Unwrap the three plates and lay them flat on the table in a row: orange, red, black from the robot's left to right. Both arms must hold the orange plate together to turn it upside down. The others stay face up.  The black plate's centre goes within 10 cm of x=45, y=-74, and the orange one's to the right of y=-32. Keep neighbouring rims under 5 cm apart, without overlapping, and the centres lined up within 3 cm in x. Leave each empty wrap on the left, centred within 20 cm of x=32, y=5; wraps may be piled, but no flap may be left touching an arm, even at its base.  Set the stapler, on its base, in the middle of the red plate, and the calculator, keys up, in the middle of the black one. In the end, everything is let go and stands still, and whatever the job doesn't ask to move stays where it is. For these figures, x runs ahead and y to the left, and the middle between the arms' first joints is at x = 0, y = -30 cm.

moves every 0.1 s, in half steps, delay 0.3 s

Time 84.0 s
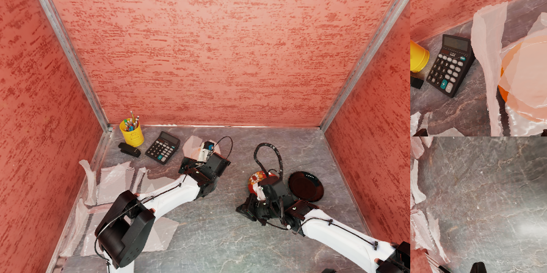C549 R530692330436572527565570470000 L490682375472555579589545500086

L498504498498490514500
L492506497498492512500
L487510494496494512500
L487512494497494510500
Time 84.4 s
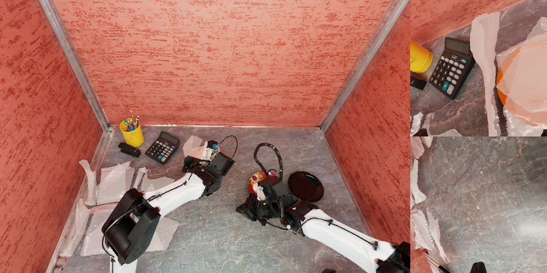C549 R530692330436572527565570470000 L492681376469554579588547502086

L487512494497494510500
L489510494498494510500
L491508495499496508500
L494504497499498506500
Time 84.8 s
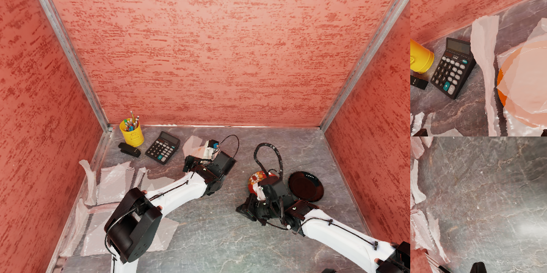C549 R530692330436572527565570470000 L492681376468554578588548503086

hold
hold
hold
hold
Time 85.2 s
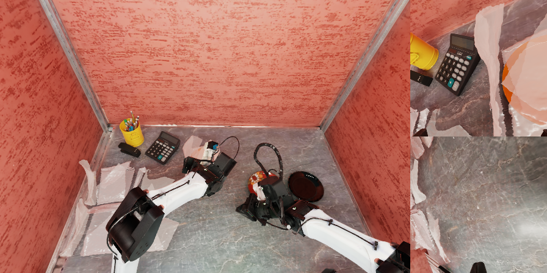C549 R530692330436572527565570470000 L491682375464553577586552504086

hold
L492514523
L481530544
L486528540
L481530548
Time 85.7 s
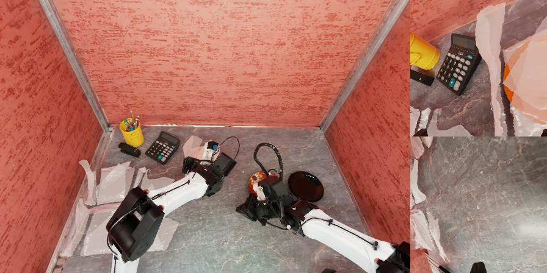C549 R530692330436572527565570470000 L491682375464553577585552505086

L485526544
L487528545501506496500
L493522535499506496500
L494520529499506496500
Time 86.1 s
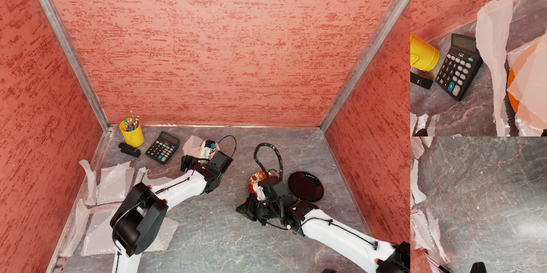C549 R530692330436572527565570470000 L488686381462552576584553506086

L496520526499506496500
L496518528499506496500
L494518525499506496500
L496516526499506496500
